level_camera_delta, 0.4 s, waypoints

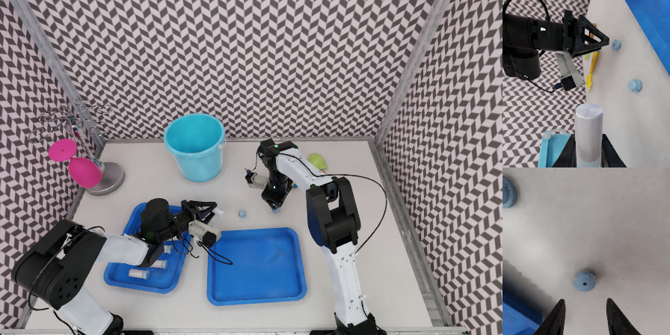R 74 830 533, 1 100 0, 50 0 86, 40. L -127 760 470, 77 24 59, -9 96 -27, 22. Camera 881, -1 77 64, 100 1 0

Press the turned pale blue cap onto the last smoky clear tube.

R498512504502500501501 L500500500500500500494
